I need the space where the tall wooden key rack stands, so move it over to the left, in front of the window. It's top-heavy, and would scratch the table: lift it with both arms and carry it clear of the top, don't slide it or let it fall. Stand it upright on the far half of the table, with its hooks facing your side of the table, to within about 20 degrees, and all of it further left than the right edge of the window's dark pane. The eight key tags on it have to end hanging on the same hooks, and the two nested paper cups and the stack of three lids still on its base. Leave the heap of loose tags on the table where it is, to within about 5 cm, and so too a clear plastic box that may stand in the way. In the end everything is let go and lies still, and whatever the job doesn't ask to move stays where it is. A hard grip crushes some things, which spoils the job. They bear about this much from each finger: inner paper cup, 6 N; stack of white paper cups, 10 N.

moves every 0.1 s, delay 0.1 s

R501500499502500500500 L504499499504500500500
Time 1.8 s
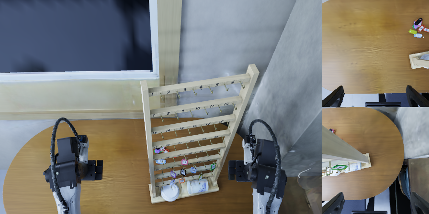C554 R570728341499587549600501499093 L432732342499589545600501501093

R503499497505500500500 L508499498507500500500
R503498496512500500494 L519497494517501500494
R503493495519499500494 L527491493527501501494
R499489497527497500491 L536486493536501501491
R498485502531496500494 L539479497542500500494
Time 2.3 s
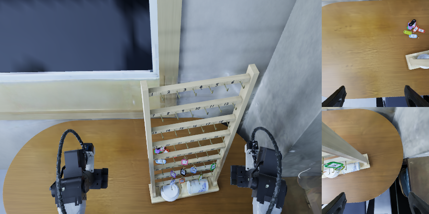C554 R571730337501582558600501497086 L441735335502580559600500496085

R495484507533495500491 L539478502543499499491
R494481511534494500493 L537476505542497497493
R491480514535493500490 L534473506540494496490
R490478514535493500493 L532472506538492495494
R488476514534492500491 L529471505536490494491
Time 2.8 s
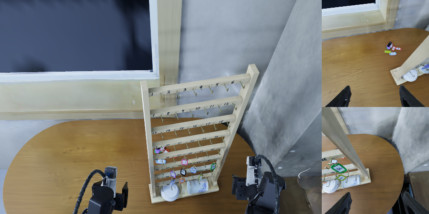C554 R570731336499557582600502500071 L462735330514547587598504482071

R487474514534493500494 L526470503535488492494
R485472513534492501491 L524470502532487491490
R485474512532492502493 L525470500529488490493
R483472510530492502491 L524470500525489489491
R482471508529492502494 L526474500520490491494
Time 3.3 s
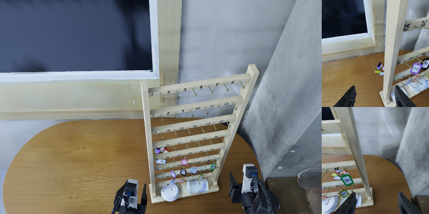C554 R566731339493528596600501507057 L479731329516515598598505483056

R481471506526492502493 L523477500515492492493
R483473505522493502500 L521479500512494493500
R485474503518494502500 L515482500509495493500
R487476502516495501500 L513485499506496494500
R490480500512496501500 L508489499504497495500
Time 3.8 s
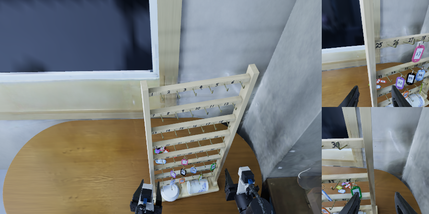C554 R560727341485508599599501515050 L490727329513502599599502487050

R493484499509497501500 L505491499503498496500
R496486499507498500500 L501491500502499497500
R496489498506498500500 L499491499502499497500
R496491498505498500500 L499493499
R496492498504498501500 L499494499
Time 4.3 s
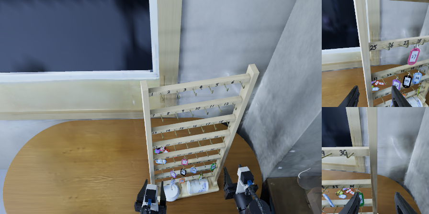C554 R559725341483503599599500517050 L492726329512500599599502488050

R497493498503499500500 L500494499
R497495499 L500495499
R498497499 L500496500
L500497500
L500497500
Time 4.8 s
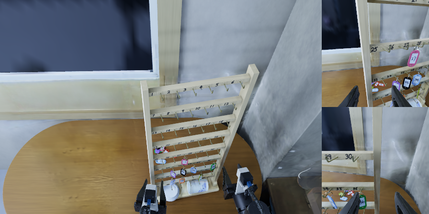C554 R558723341481500598598500519050 L492726329511499599599500489050

hold
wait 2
R500500503 L500499503500499500500
R500500505 L499500505500498500500
R499499513 L496500513500494500500
R499499521 L494500520500491499500
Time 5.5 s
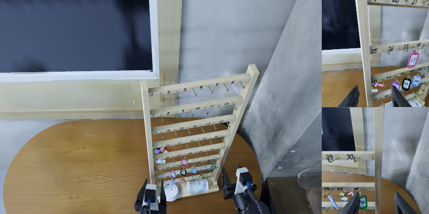C554 R557723341481500598598500519050 L492725329510499599599500490050

R498499528 L491499528500487499500
R499494531 L491500532500486499500
R500488530504503500500 L490500531501486499500
R501483529506504499500 L489498530501486497500
R501482524506504499500 L490497524502488497500
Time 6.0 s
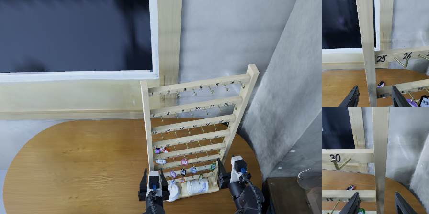C554 R555727353479505598598502520050 L490727341492500600600503508050

R501482520506503499500 L491496521501490497500
R503482514506503499500 L492498514501493498500
R503485511505502500500 L493498510501496498500
R502485506505502500500 L495499506
R501487504504501500500 L496500504
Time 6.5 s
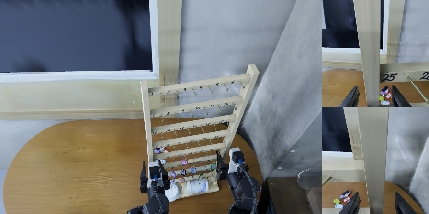C554 R555726359481503598598501519050 L489725347484499599599501516050

R501489502503501500500 L497501503
R501490502 L498501503
R501490502 L498502503
R501490502 L498502503
R501492502 L498501503
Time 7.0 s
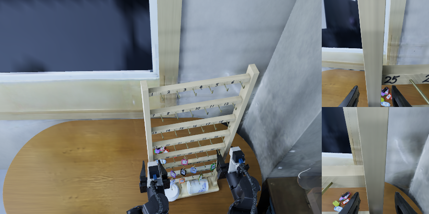C554 R555724359482502598598501518050 L488725347483499599599500517050

R501496502 L499501502
hold
hold
hold
hold
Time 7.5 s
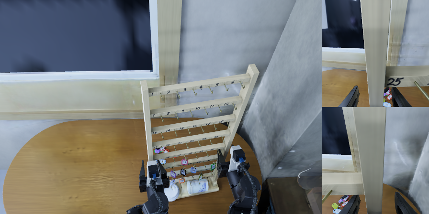C554 R556723360482501598598501518050 L488726347482499598598501518050

R498500499500500500487 L500500500500500500488
R497500499500500500487 L501500500500500500488
R497500499500500500460 L501500500500500500460
R499500499500500500462 L501500500500500500462
R500500499500500500482 L500500500500500500481
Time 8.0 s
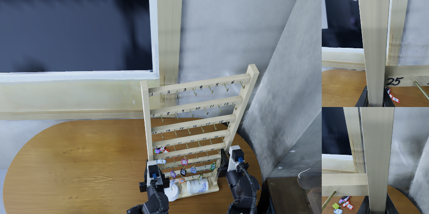C554 R555723360482501598598500518014 L488726348482499598598500518014

R501500499500500500487 L500499499500500500487
R501500499500500500487 L500500499500500500487
R501500499500500500487 L500500499500500500487
R501496499 L500496499
R501492499 L500493499
R500488499501500499490 L500490500501500499490
R500484499 L501486500
R501484499 L501487499
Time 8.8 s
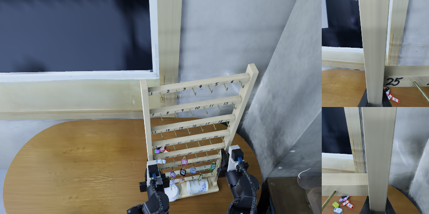C554 R555723360482503598598500518014 L488726348482499598598500518014

R501484499503501500490 L501488499
R501484499504500500490 L500489499
R501484499505500499490 L500489499
R501484499505500499490 L501489499
R500484499505500499490 L501489499
R500485499505500499490 L500489499
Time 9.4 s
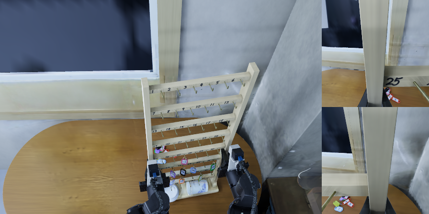C554 R555723360482504598598500518014 L488725348482500598598501518014

R500486499505500499490 L499491500
R500488500504500499490 L499492500
R500489500504500499490 L499494499
R500489500504500499490 L500495499
R500491500504500499490 L499497499
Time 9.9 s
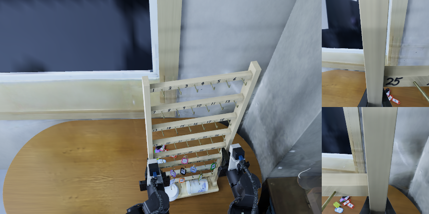C554 R555721360482503598598500518014 L488723348482499598598501518014

R500493500503500499490 L499498499
R500493500503500499490 L499498500
R500493500503500499490 L499498500
R500494500503500499490
R500494500503500499490
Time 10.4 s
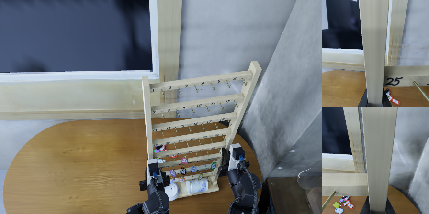C554 R555721360482503598598500518014 L488723348482498598598501518014

R500494500
R500494500
R500495500
R500495500
R500495500
R500495500
R500496499
R500497500
R500497500
R500498500
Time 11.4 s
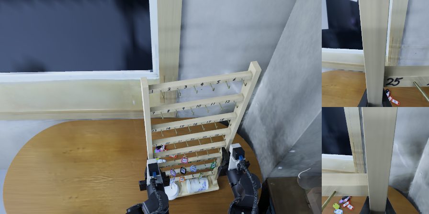C554 R555720360481501598598500519014 L488723348482498598598500518014

hold
hold
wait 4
R501497500499501501490 L501496500
R501493500498501501490 L501492500498501501490
R501485500497501501490 L500483500
